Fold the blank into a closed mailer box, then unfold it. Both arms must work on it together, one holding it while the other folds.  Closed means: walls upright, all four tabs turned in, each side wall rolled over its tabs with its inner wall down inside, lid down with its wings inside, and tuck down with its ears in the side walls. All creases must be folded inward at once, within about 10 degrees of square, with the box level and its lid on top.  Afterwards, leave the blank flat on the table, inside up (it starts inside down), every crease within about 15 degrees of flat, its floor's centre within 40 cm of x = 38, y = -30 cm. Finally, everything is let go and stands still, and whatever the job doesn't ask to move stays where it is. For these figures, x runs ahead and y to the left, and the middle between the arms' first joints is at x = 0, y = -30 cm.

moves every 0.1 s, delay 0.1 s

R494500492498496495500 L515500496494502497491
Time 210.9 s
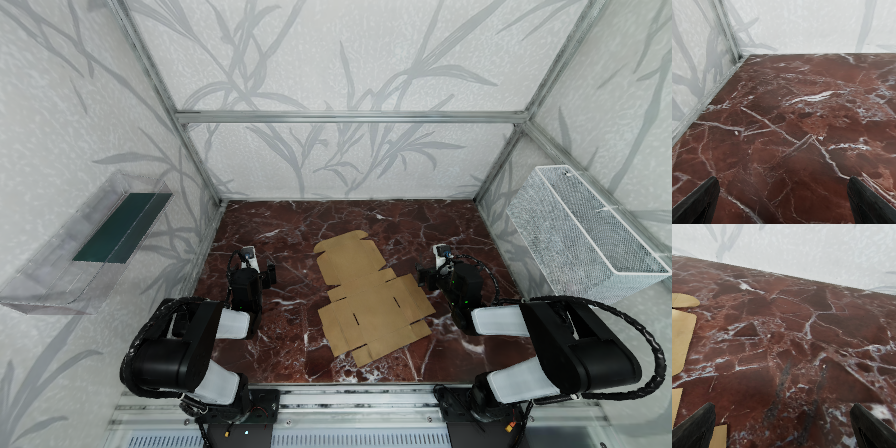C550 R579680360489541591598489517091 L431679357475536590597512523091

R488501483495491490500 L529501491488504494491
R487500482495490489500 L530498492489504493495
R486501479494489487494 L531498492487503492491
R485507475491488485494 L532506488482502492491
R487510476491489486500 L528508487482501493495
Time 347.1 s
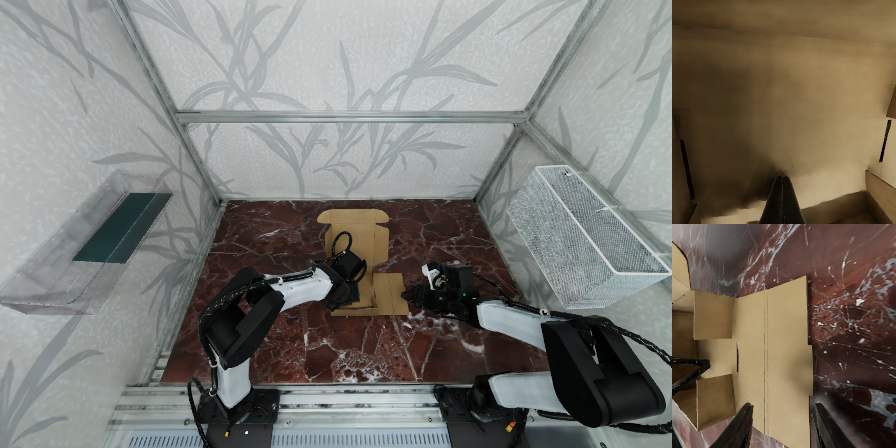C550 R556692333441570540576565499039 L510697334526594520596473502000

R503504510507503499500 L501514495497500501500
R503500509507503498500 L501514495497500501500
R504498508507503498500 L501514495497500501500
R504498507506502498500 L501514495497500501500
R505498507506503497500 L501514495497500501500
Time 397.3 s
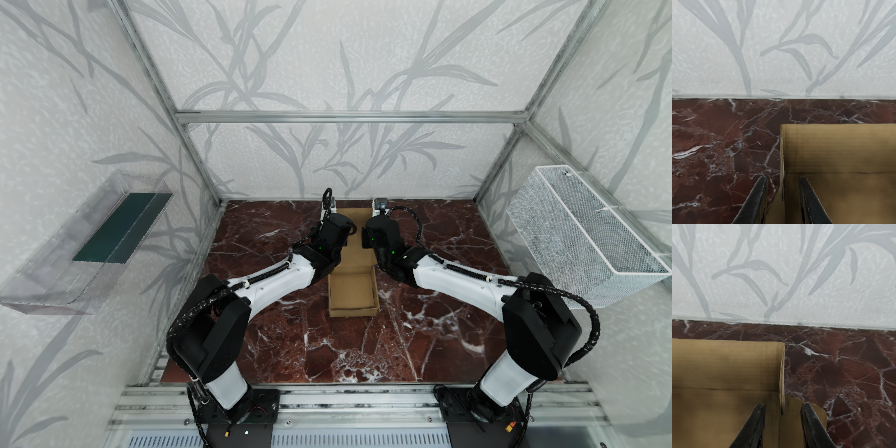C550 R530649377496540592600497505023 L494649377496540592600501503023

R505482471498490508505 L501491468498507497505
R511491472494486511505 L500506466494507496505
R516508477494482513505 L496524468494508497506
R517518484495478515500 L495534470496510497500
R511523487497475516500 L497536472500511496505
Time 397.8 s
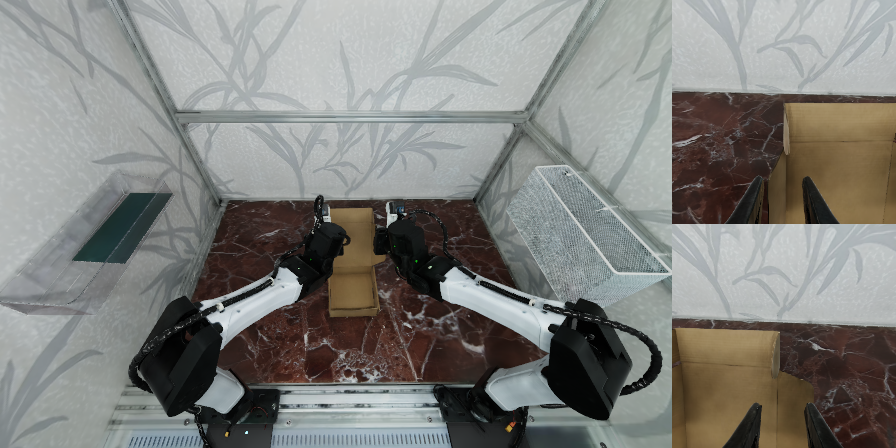C550 R536645367482540590598509516029 L492648366504541591600495498029

R503518489500472518500 L500528475503512493500
R499508488504471520500 L503511485506510492500
R498501487507470521500 L505498492507509492500
R498498486508470521506 L506492497507508493500
R497499486508469520506 L503495497506507495500
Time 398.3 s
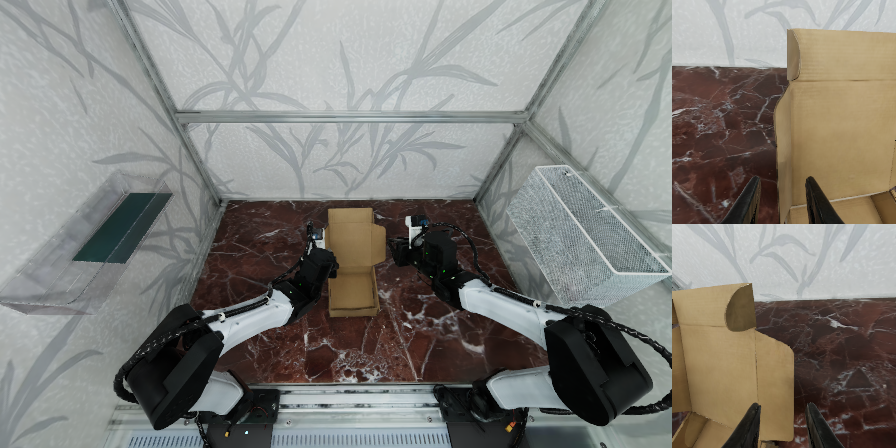C550 R545658365455539581589530535030 L490661358514542590599490490033

R494505490507469520505 L499499496505507496500
R492510492506469520500 L499502495504507497500
R490509493506470519500 L499502495504507498505
R490503491507473517500 L500500496504506499505
R491495491508476515500 L500499496504506499500
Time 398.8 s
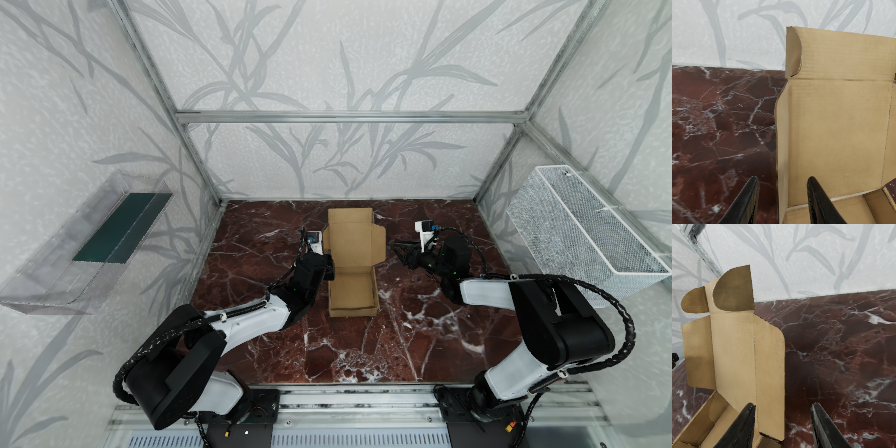C550 R547667367428524566567548556036 L490663358519538590598484486036

R492486492509482511500 L500499496504505500500
R494485494509485509500 L500501496503505501500
R496489494508486508500 L500501496502505501500
R499496495506487508500 L499503496502505501500
R501501495504487507500 L498505495502505502500
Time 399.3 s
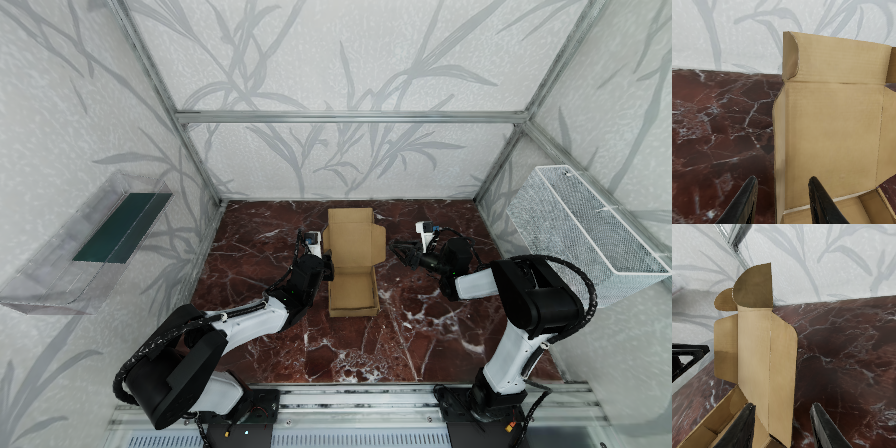C550 R545667367417512555552552568036 L490662358522535591597482483037

R501500494503488507500 L498505495502505502500
R500497494504489506500 L499504496502505502500
R500496493504491504500 L500503496501504502500
R499495492503493502500 L500504496501504503500
R500496493502495501500 L500504496501504503500
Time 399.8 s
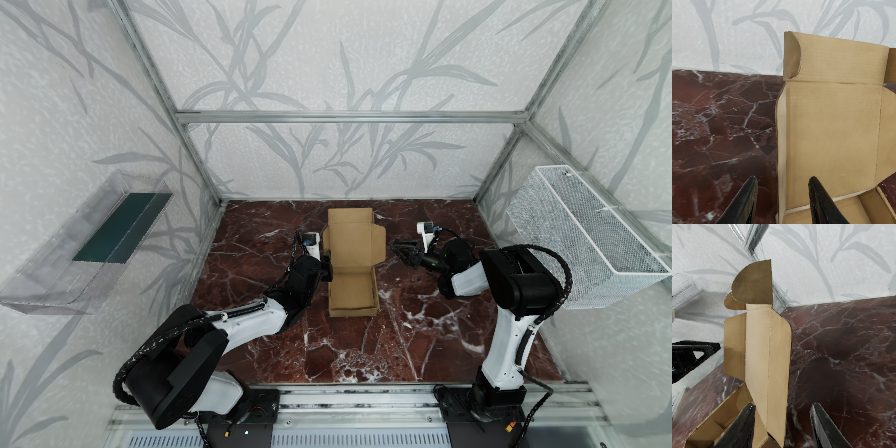C550 R546669368412504547541555573036 L490662358524534591596481482037

R500497493502496500500 L500504496501504503500
R501498494502496500500 L499505496500503503500
R501499494501496500500 L499506495500503503500
R501499494501496500500 L499506495500503503500
R501500495501497500500 L499506495500503503500
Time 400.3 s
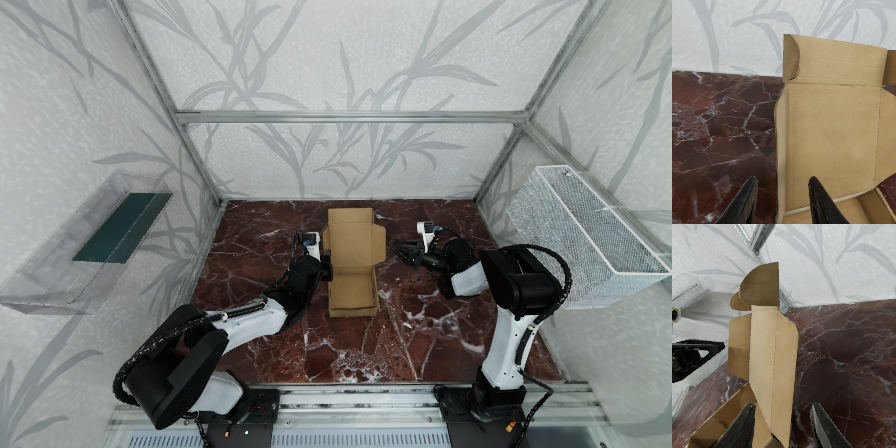C550 R546668368411502545539555574036 L490662358524533591596481482037

R502500495501497500500 L499506495500503503500
R502500495 L499506495500504503500
R502501495 L500506495500504503500
R502501495 L499506495500503503500
R501501495 L499505496500503503500
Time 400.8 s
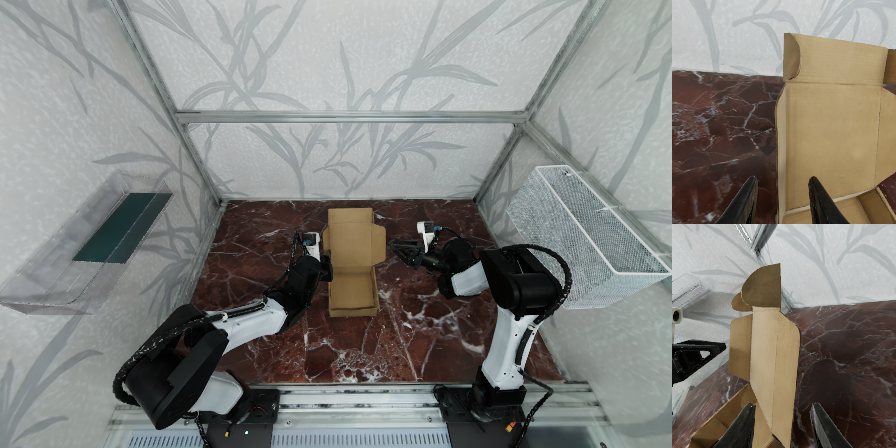C550 R545668368411502545539555574036 L490662358524533591596481482037

R501501495 L499505496500503503500
R502501495 L500505495500503503500
R501501495 L500505495500503503500
R501501495 L500505496500504503500
R502501495 L500505495500504503500
R501501495 L500505495500503503500
R501501495 L499505496500503503500
R501501495 L499505496500503503500
R501501495 L500505495500504503500
R501501495 L500505495500504503500
R502501496 L500505496500503503500
R502501497 L499505496500503503500
R501501497 L499505496500503503500
R500501498 L500505495500504503500
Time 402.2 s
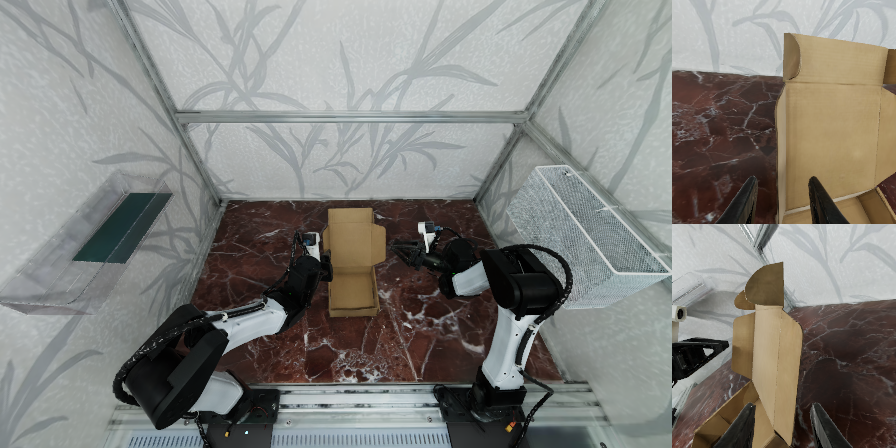C550 R546667367410502543537555575036 L490662358524533591596481482037

R500502498 L500505495500503503500
R500502499 L500505496500503503500
R492504501498500499500 L501509502498503503500
R485506503496500499500 L504512508496504503500
R479509506494500499500 L505514514495504503500
R474511507493500499500 L507512518494504502500
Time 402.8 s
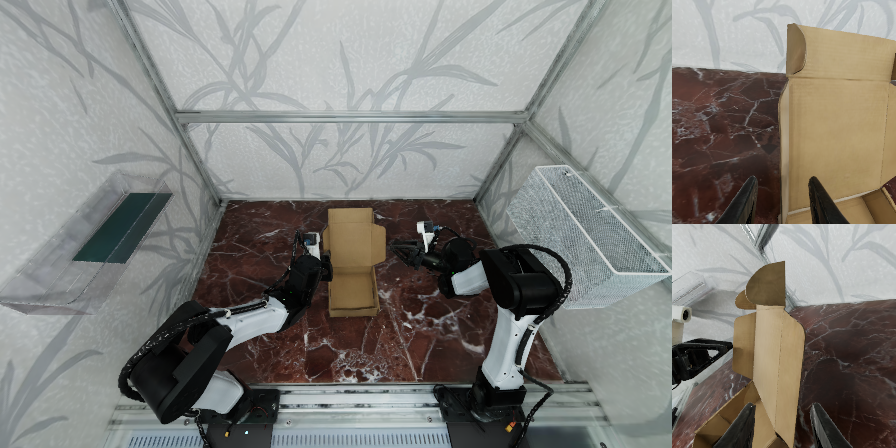C550 R544667367409502542536555575036 L490665360523536590597481482037

R475514508492501499500 L508511517494504501500
R477515508490502499500 L509512516493504501500
R485512505492503499489 L507511509494503502485
R491508502493504498489 L505509503496502503485
R496505500495504498480 L503506498497502503480
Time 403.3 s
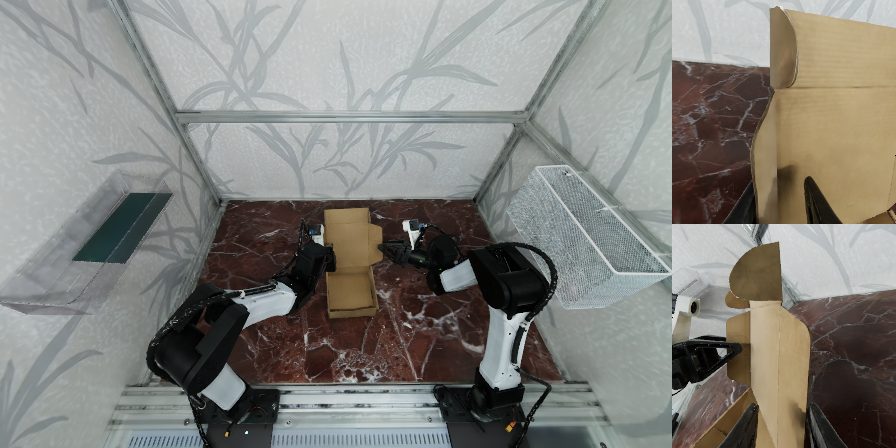C550 R535670369409505541536559573029 L492667367524541588596480483027

R497503498496504498486 L503505497498501503488
R496499496498503498480 L502504498499501504482
R496496494499502498487 L502503498499500504488
R497496494500502498500 L503503498499501504500
R498499495501501497500 L504505496498503504500
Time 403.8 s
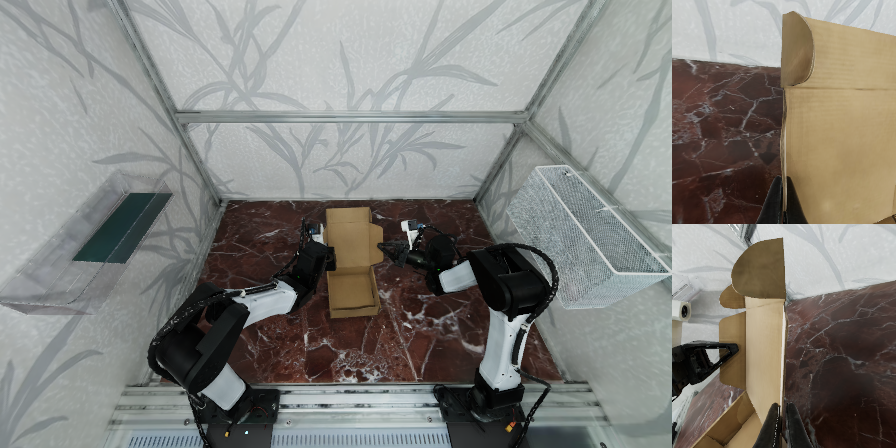C550 R535670370411507544539562568002 L492667367522541588597480486002

R497498493503507492500 L505506496499501505500
R495497491505513486500 L505505495500500506498
R495496491506518482499 L505505494501498508498
R496497493507520479499 L504504494502498508498
R497498495508521479499 L506502495502498507498
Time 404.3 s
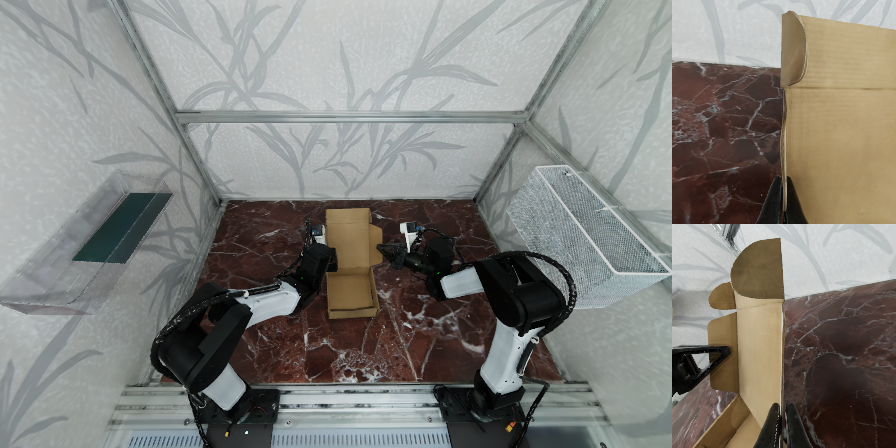C550 R534669367418516555553557562001 L491667367515541590598485490002

R499498496508522478499 L507501495502498507498
R501499497508523478499 L509501495503498506498
R502500497507523477499 L509501494503499506498
R503500497507524478499 L510502494502499505498
R504501496506525478499 L512501494502500505498
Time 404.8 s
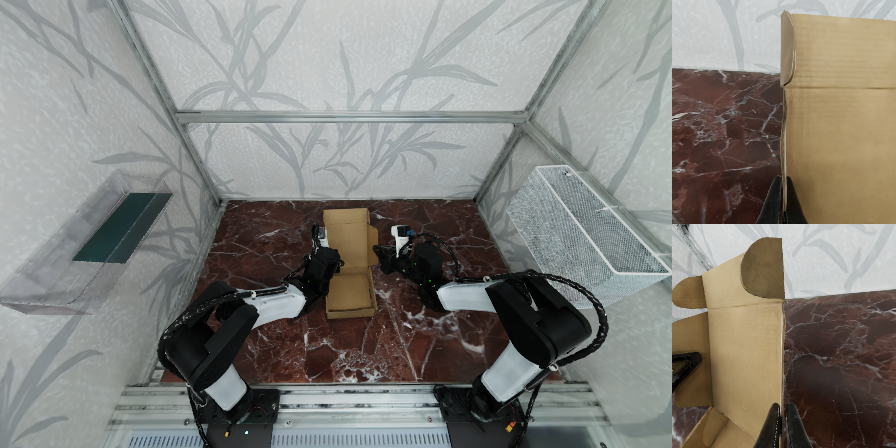C550 R531668366439527574578539549002 L490667366503537593600493499002

R506502496506526478499 L512502494502500505498
R507502496505526478498 L512502494502500505498
R508502498504527479498 L512502495502500505498
R508503498504527479498 L513502495502499505498
R508503498504528480498 L513502495502499506498
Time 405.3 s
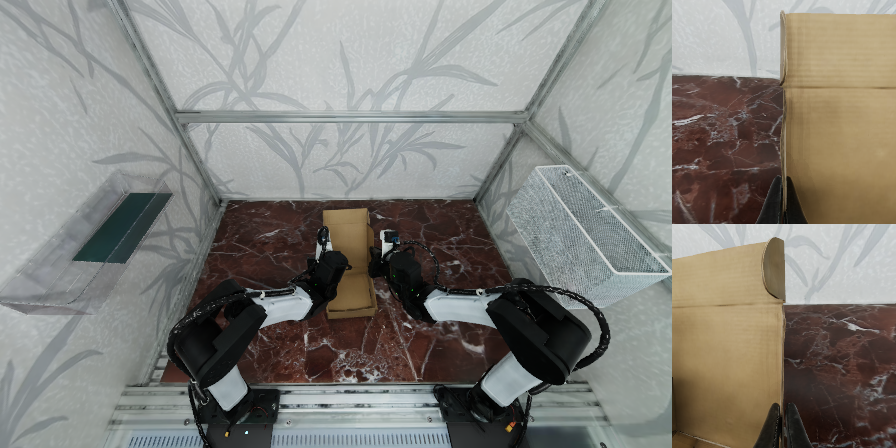C550 R528666364468531590595517528002 L491667365494533594600499507002

R509504499504528481498 L512501495502499506498
R511504499502522486498 L512502495501502504498
R513504499501515491498 L511503496500504503498
R513504498500509494498 L511504496499505502498
R511504498499507496498 L509505497499505502498
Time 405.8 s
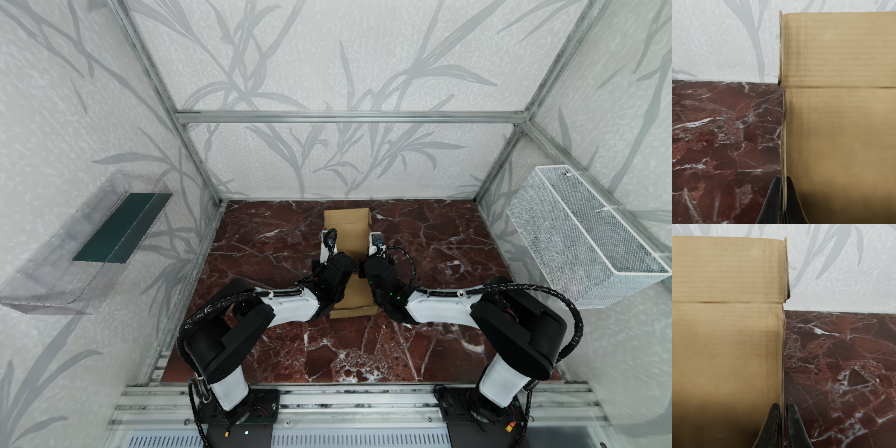C550 R527666363493530595600500507002 L492666364488530595599503511002

R509504499499505497498 L508505497498504502498
R509504499499505497498 L506506497498504502498
R508504499499505497498 L506505497498504502498
R507504498499504497498 L506506497498504502498
R508504499499504497498 L506506497498504502498
R508504499499504497498 L506506497498504502498
R507504499499504497498 L506506497498504502498
R507504498499504497499 L506506498498504502498
R507504498499504497498 L505505498498503502498
R507504498499504497499 L504505498498503502498
R507504498499504497499 L504505498498503503498
R507504499499504497499 L504505498498503503498
R507504499499504498498 L504505498498503503498
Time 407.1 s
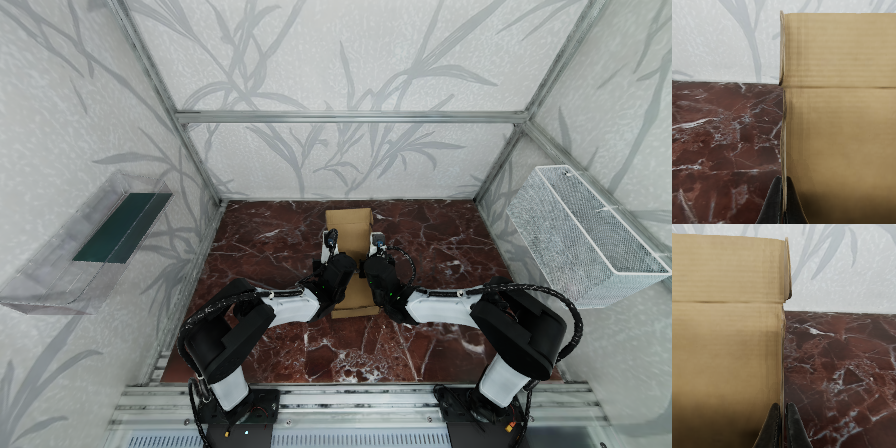C550 R528666363496529595600499505002 L493666364490529595599502510002

R506504499499503498498 L503506498498502503498
R505504499499503498498 L503506498498502503498
R505504499499502498498 L503506498498502503498
R504504499499502498498 L502506498498502503498
R504504499 L502506498498502503498
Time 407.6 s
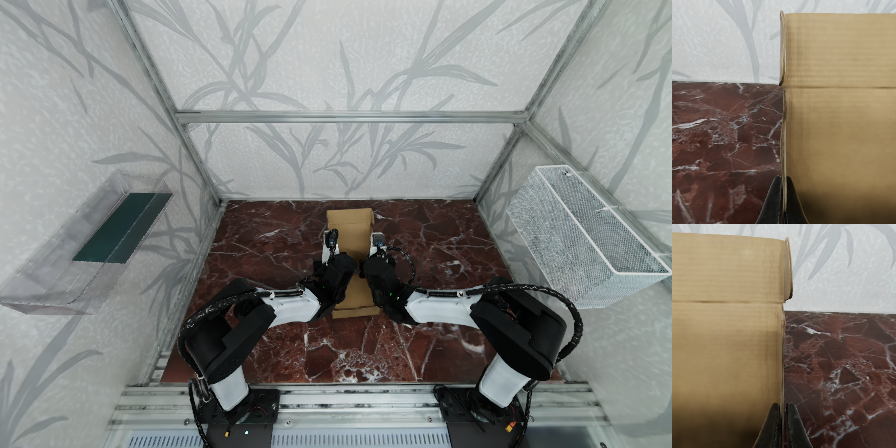C550 R529666363497529596600498503002 L494666364490529595600502509002

R503504499 L502506498498502503498
R504504499 L502506498498502503498
R504504499 L502506498498502503498
R504504499498500500499 L502506498498500504498
R504504499498499501499 L502506498498499505498
R504504499498497502499 L502505498498497505498
R504504499498496503499 L502505497498497506498
R503504498498495503514 L501504496498499504514
R502504498498494502511 L500504496498501503510
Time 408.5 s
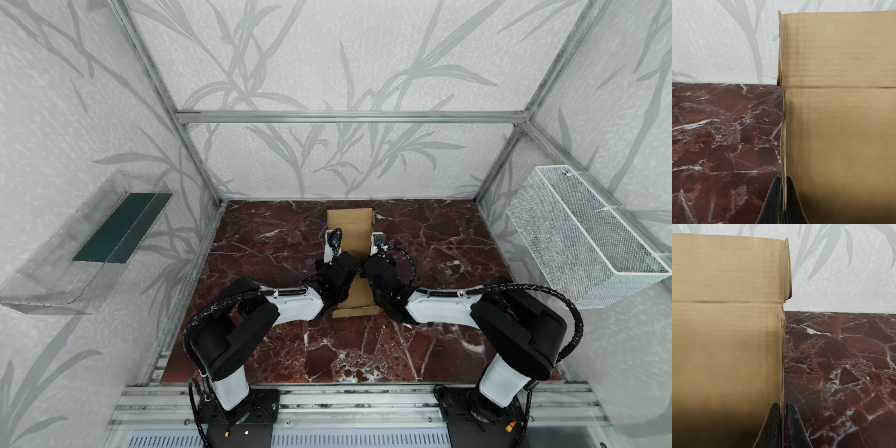C550 R529666364497529596600499503002 L494666365487529595599504512002

R500502498498494502519 L500503497498502502519
R497498498499494502511 L496501500499502501511
R497492487500493503507 L496497490499502501507
R499488476501493503500 L496493479499502500500
R500484468501493503500 L496488470500502499500
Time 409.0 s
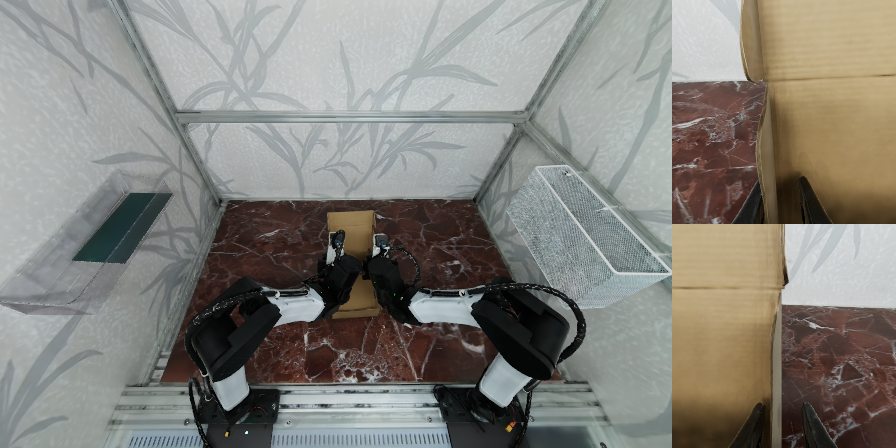C550 R531669362494532594600500507023 L496668363491532594599507508023

R498479465502494504500 L497480467502501498500
R494484471498489502500 L482481478498504493500
R494492478494486499500 L467487489493507489500
R493498483490483496495 L458492496489510486494
R490503483488479494495 L460494499488513484494
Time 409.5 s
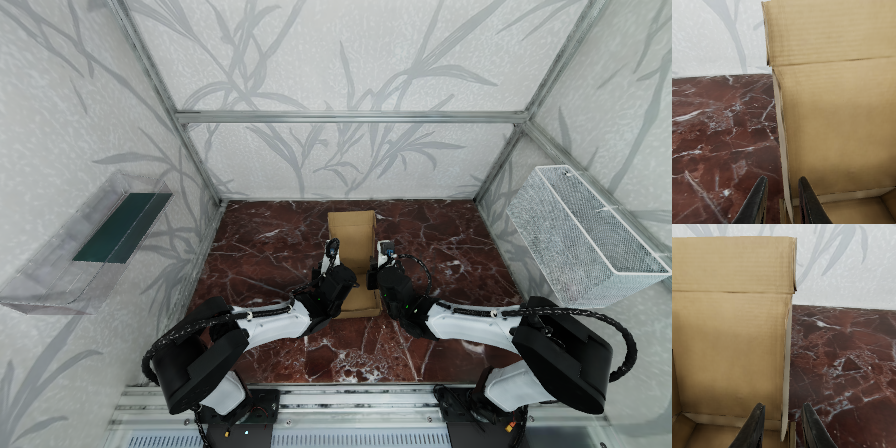C550 R530663353484533593599502517023 L493663353501536593600502498022

R489504483487478494494 L468498496486517484492
R487501482487476494500 L472502493485520484495
R485498482488476495495 L481505497484520484495
R484495482488475496500 L489508501484519485500
R484498482490474493500 L496510505483518486500
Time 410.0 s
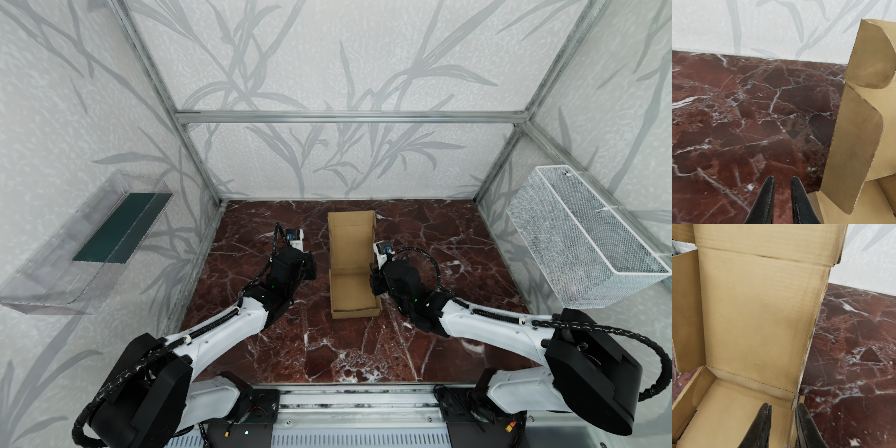C550 R528665348468549581593499537014 L477662356522548585597480486012

R484501481491473491500 L499504509484517486500
R483504481492472490500 L498499512486516485500
R484504481492472489500 L496499512487515485500
R484504482492472489500 L494500511486514485495
R484507481492472488500 L494500510486514485495
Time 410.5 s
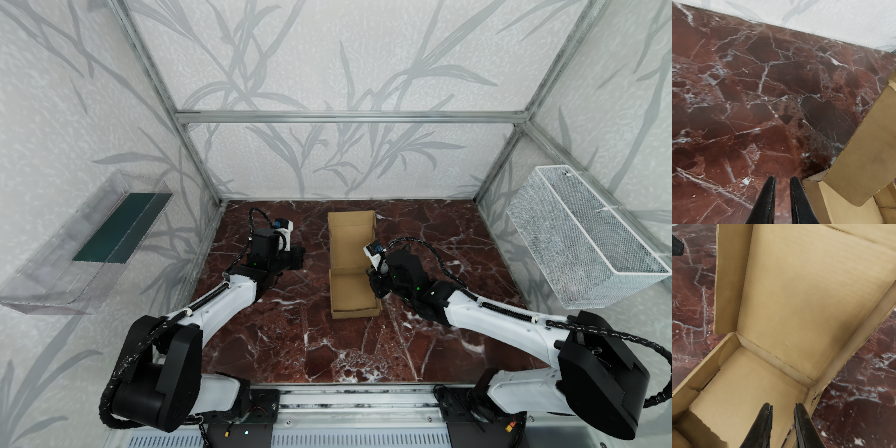C550 R524666344455562564579494561013 L473667362543560568589460479010

R485511480491472488495 L493498510486514485492
R487512479491472488495 L492498509487514485500
R488511479491472488500 L498497508487511485500
R488509479491472488500 L504497506487508485500
R488509478491472488500 L509496505488506484500
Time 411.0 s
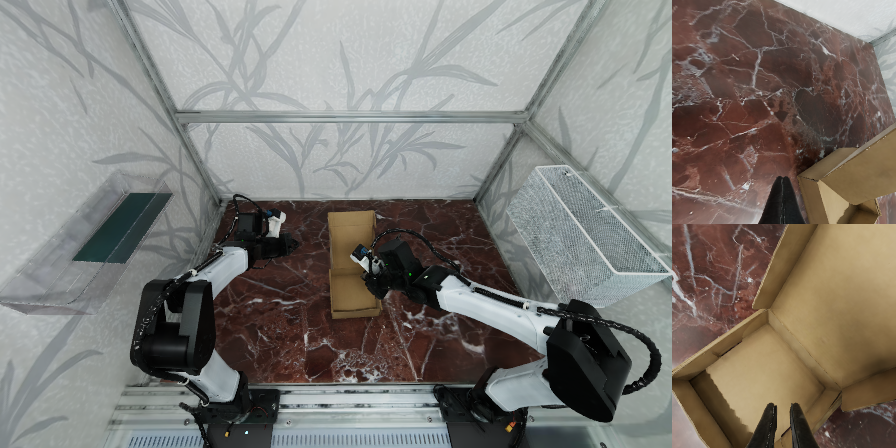C550 R520670340451575544558490581008 L469669369561562550578441478000

R490510478490472489500 L509495506487503484500
R491511477490473489500 L506494508487501484500
R491511476489473488500 L504493511486500484500
R492510475489473488500 L503493512486500484500
R492509475489472489500 L503494511486500484500
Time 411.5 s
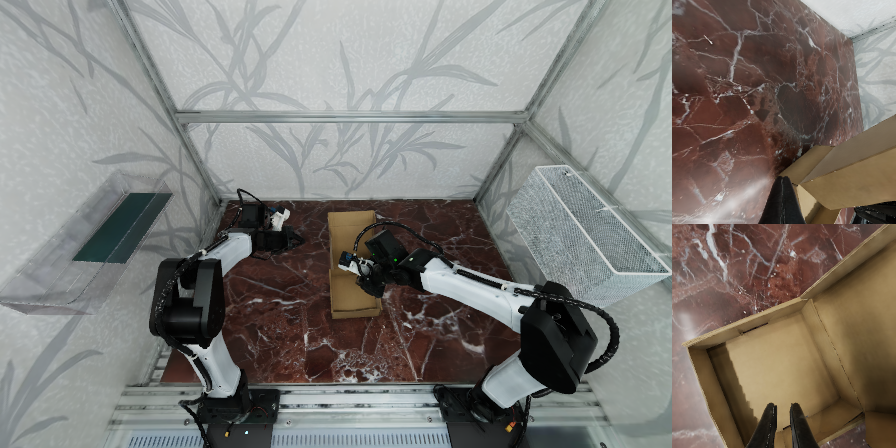C550 R516673337455586524532490594008 L473670373573557538566426485000

R492509472489472489492 L504494510486500484500
R492510471488472489492 L504494509485500484500
R495519474490479492500 L503493511485500484500
R498527477492485496500 L503493511485499484500
R501534480493491499500 L510493507487503486500
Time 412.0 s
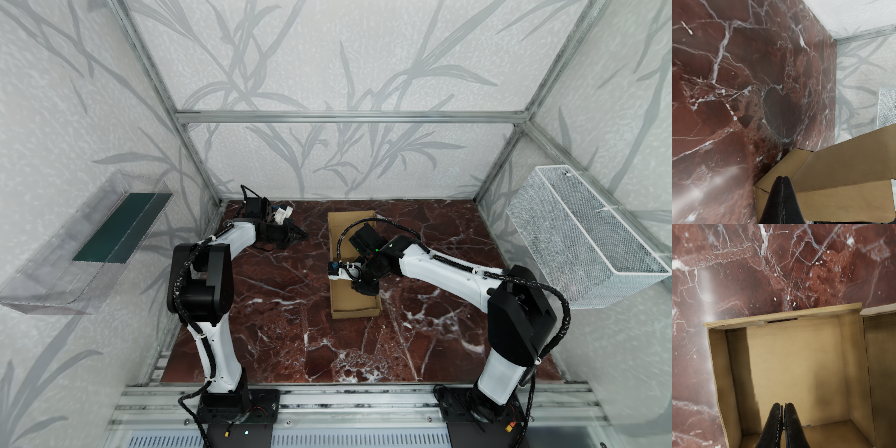C550 R513678334465593507506495600000 L476671379582550528552415498000

R499538483494493501500 L519492503489507488500
R496539487495495502500 L526491501491510490500
R494537490497495503500 L531491498492512491500
R493527491498496504500 L532492495493513491500
R492518492498496505500 L531493495493513491500
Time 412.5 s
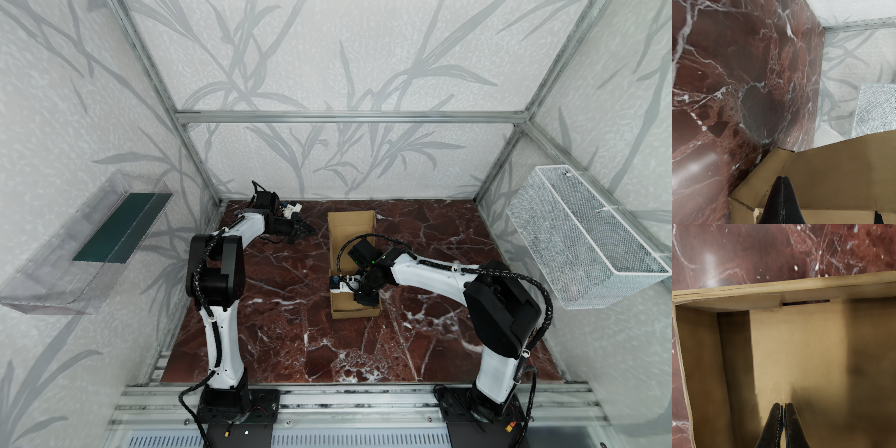C550 R515693331469595502502499600000 L485670383589543516543410503000

R492512492498496505500 L528494495493512492500
R493510492497496504500 L525494496493511492500
R495510489496496503500 L518494494494509493500
R497509487495496502500 L514494494494508494500
R499508486495496501500 L511494494494507494500
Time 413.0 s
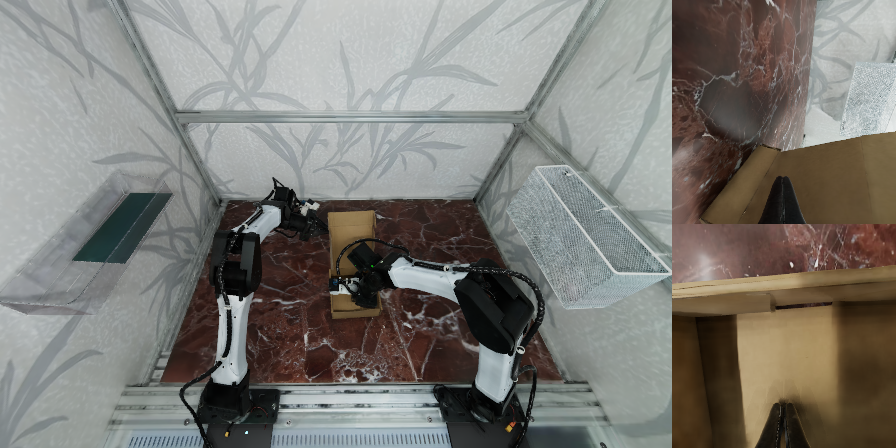C550 R514697333467594504502497600000 L496671384593537501537407502000

R500508485495496501500 L510493495495506495500
R501508485495496500500 L509494494495505495500
R502509485495496500500 L508494494495505495500
R502509485495497500500 L505494495496504496500
R504511484494497499500 L501494496497502497500
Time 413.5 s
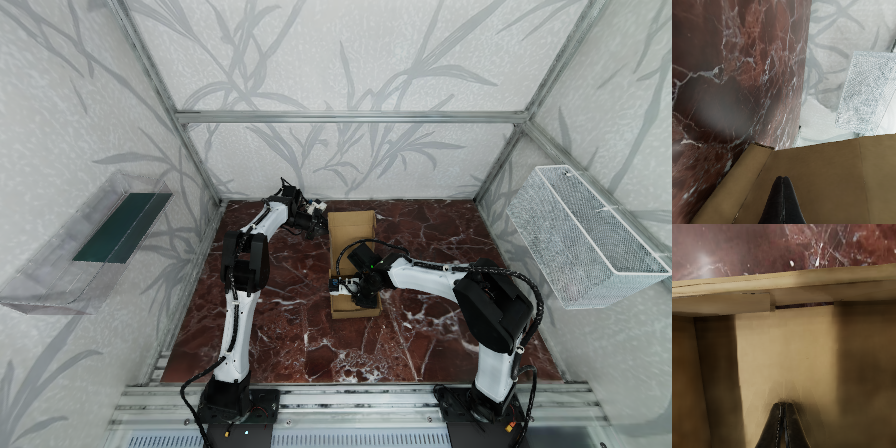C550 R514697333467594504502497600000 L501670384594534493534406503000

R506514483494497498500 L499495494497501497500
R507515483494497497500 L498494496498501497500
R507515483494497497500 L498494496498501497500
R507515483494497497500 L498494496498500497500
R507515483494497497500 L498494497498500497500
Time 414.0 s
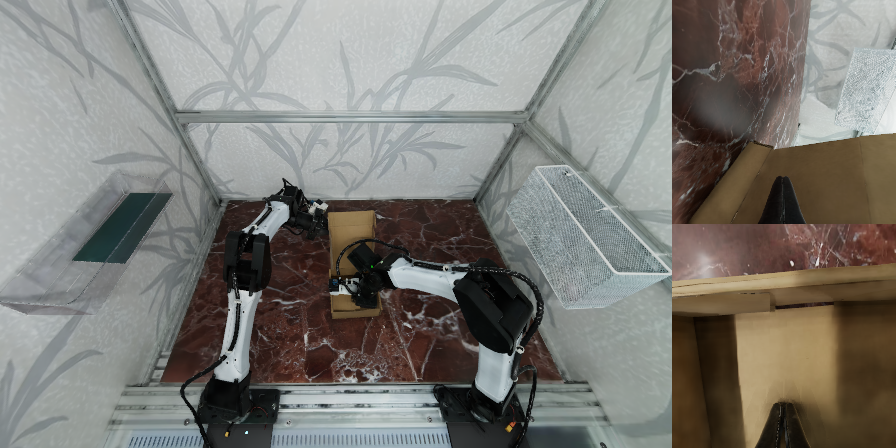C550 R514697333467594504502497600000 L501670383594534492534406503000

R507515483494497497500 L498494498498500497500
R507515483494497497500 L498494497498500497500
R507515483494497497500 L498494497498500497500
R507515483494497497500 L498494497498500497500
R507515483494497497500 L498494497498500497500
R507515483495497495500 L505487492497504493500
R507515483497497492500 L511482488497508490500
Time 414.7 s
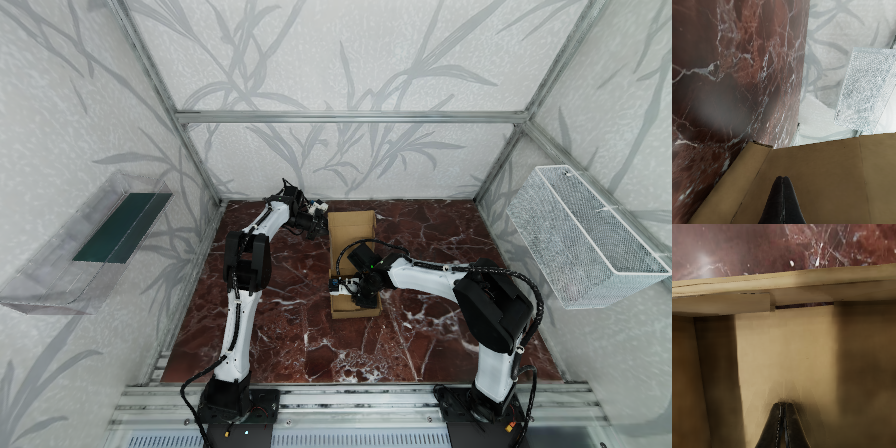C550 R514697333467594504502497600000 L502670383594533491533406503000

R507515483498498490500 L517478484497512487500
R507514482499498489500 L520479480497514486500
R507514483499498489500 L516480466494510490500
R507514483498499489500 L511478455491506494500
R507514483497499491500 L505479462492503497500
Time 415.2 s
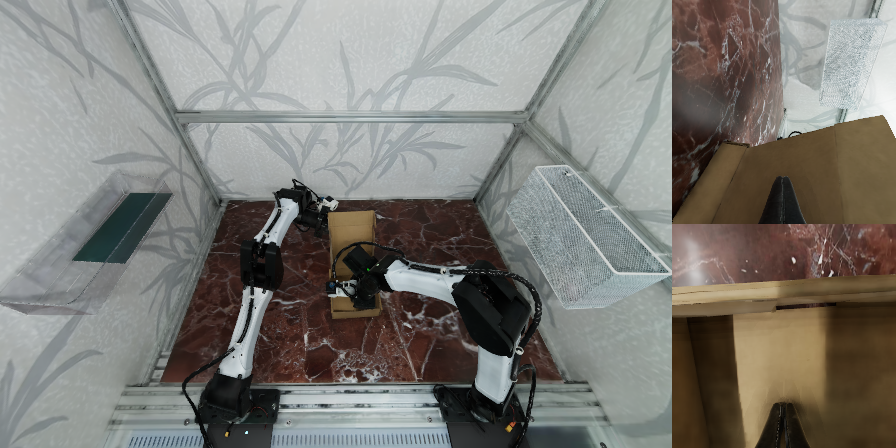C550 R514697333474596509501491600000 L509666378596520478521402500000

R507514484495499493500 L502468474502501497500
R507514484494499494500 L502462488510501495500
R507514483493499495500 L501471484506502497500
R507514483493498495500 L502478482503503498500
R507514484493498496500 L502483479501504498500
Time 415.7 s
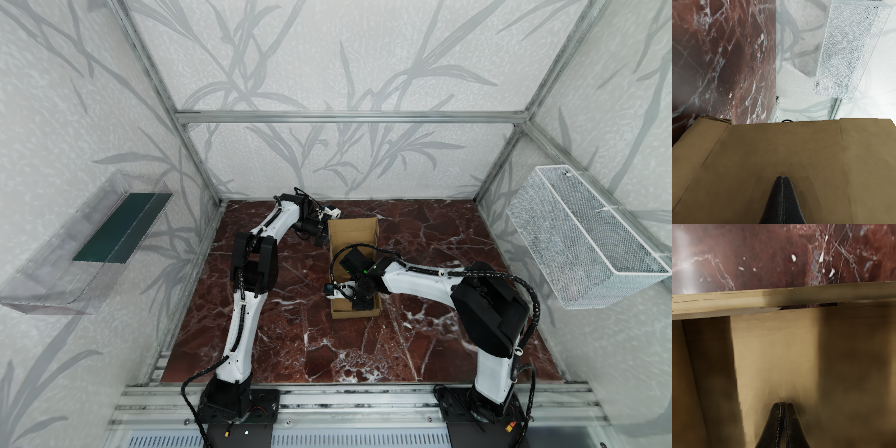C550 R514697333477597512501488599000 L509662369595518475520402504000

R507514484493498496500 L501483476500504498500
R507514483493498496500 L500482475500503498500
R507514484493498496500 L500482474500503499500
R507514484493498496500 L500480481
R507514483493498496500 L500479489503502498500
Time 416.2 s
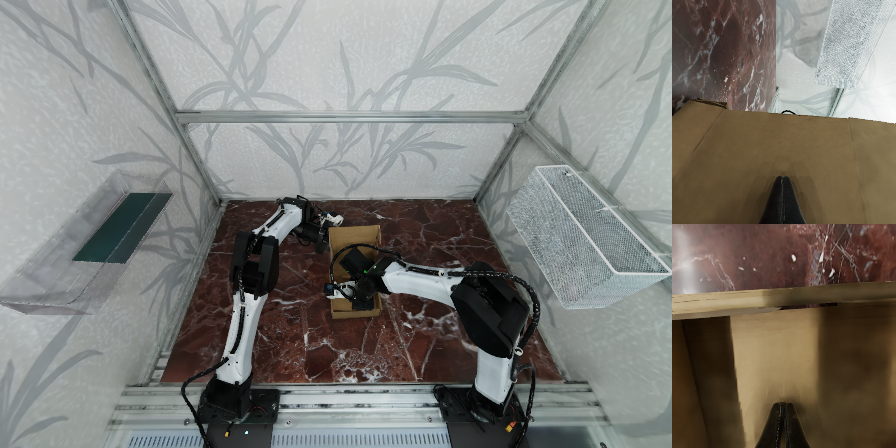C550 R514697333477597512501488599000 L510662361594518471520402504000

R502502485493498496500 L499482494
R497490487493498496500 L498483495
R498480486493498496500 L499485497
R499471487494499497500 L499487497
R502468486494499498500 L499487498
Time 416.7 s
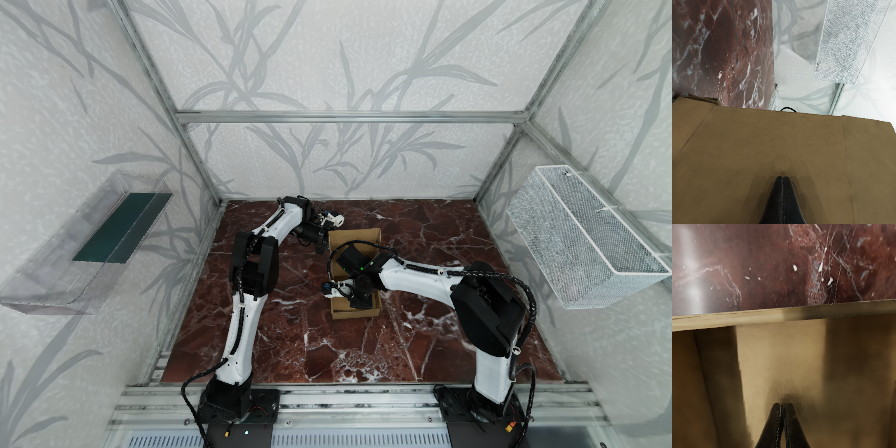C550 R512694332479597510500490599000 L510660360594517469519402502000

R504465485495499499500 L499487498
R504464483495503503500 L499487498
R503463481494507508500 L499487498
R501464480493510511500 L499487498
R501468478491512513500 L499487498
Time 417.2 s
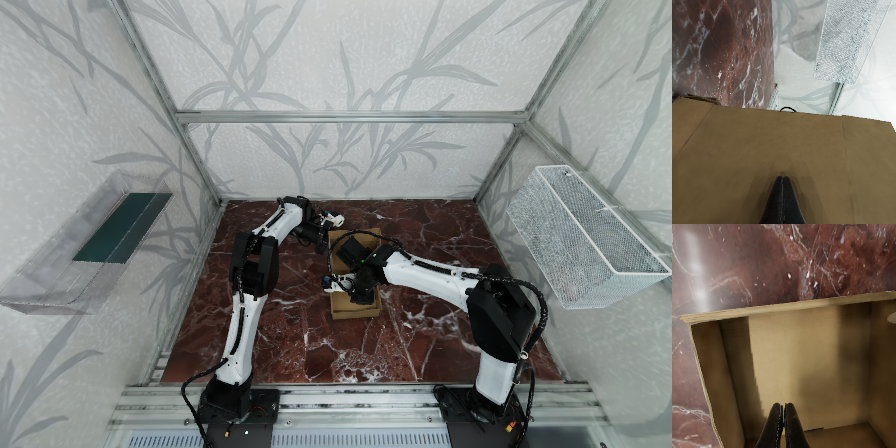C550 R513684331479597509505492600000 L510660360594517469519402502000

R502479474492515512514 L499487498
R502488473495519511508 L499487498
R500491474497522511507 L499487498
R496490478500523512500 L499487498
R493489482503524513507 L499487498
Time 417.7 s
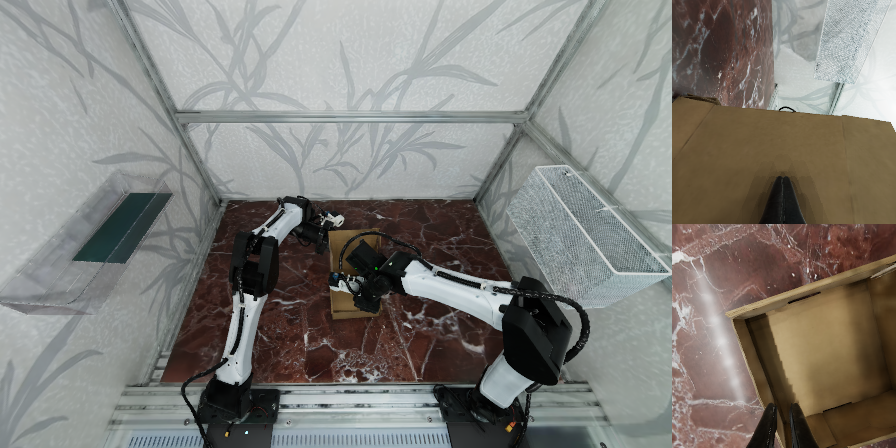C550 R516680324472596510525497597008 L510660360594517469519402502000

R494489484504525513505 L499487498
R495489486504526512508 L499487498
R495489487504526512506 L499487498
R496489488504526512508 L499487498
R498490488504526512505 L499487498
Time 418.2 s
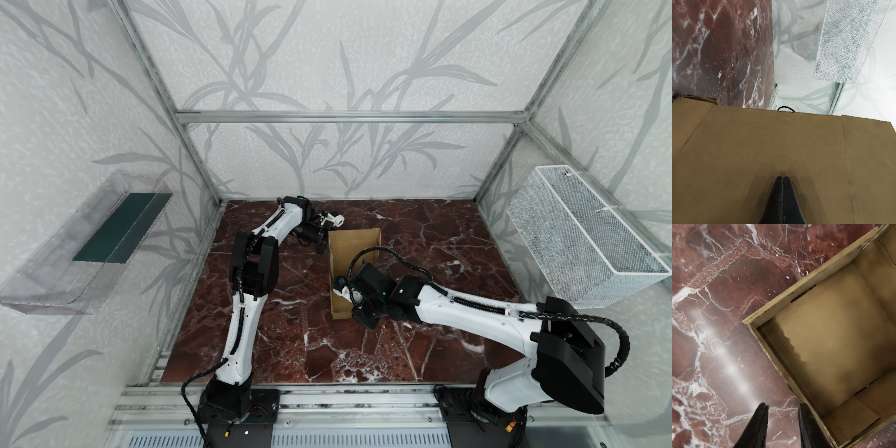C550 R515679316467591524554497584020 L510660360594517469519402502000

R498494489506527511511 L499487498
R498499491507528510508 L499487498
R499503492507528509512 L499488499
R500505494508529509508 L499489499
R501505496508529509512 L500491499
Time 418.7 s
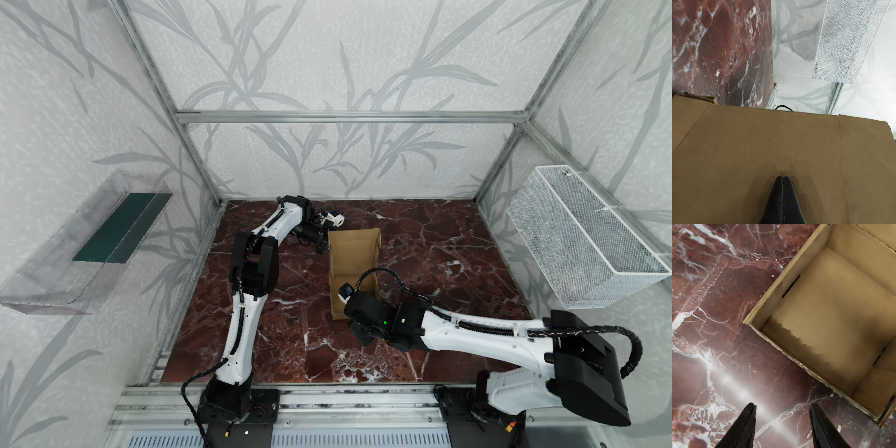C550 R514680311470587540577497564037 L510659359594517469519402502000

R501507495509529508508 L499493499
R503510495508529507512 L499493499
R505512494508529506508 L500493499
R506515500507527505507 L500493499
R506515505507524504500 L499493499
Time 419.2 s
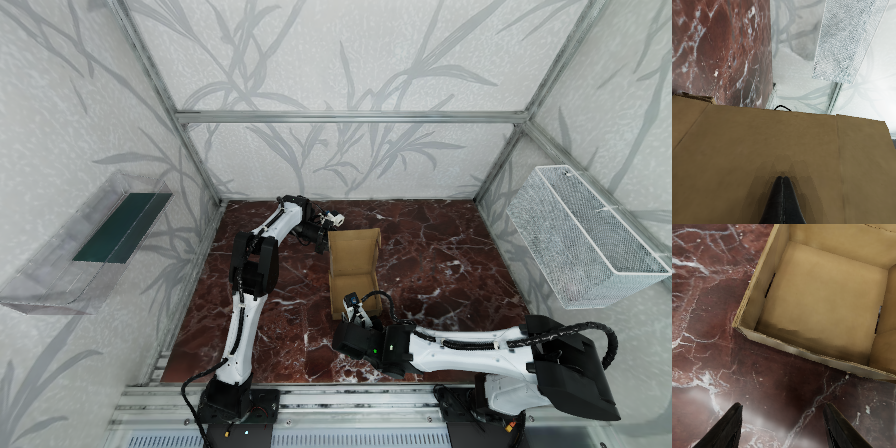C550 R513684307480581555593498537054 L510659359594517469519402502000

R505513509506520503500 L499493499
R501504507505513503500 L499493499
R498500506505510504500 L500493499
R498500504504508503500 L499493500
R498504504504507502500 L499493500
